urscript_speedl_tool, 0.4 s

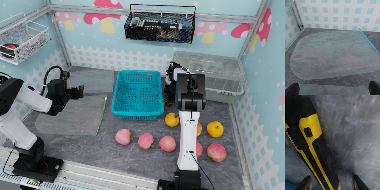R 155 722 711, -12 97 20, 14 21 -97, 57. L -378 625 724, 4 31 95, 100 1 -4, 94. Camera 744, 0 69 73, 100 0 0

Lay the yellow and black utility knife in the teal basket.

speedl(in_tool([0.001, 0.000, 0.001, 0.00, 0.00, 0.00]), a=5) # right
rq_move(104) # right
speedl(in_tool([0.000, 0.000, 0.000, 0.00, 0.00, 0.00]), a=5) # left
rq_move(0) # left
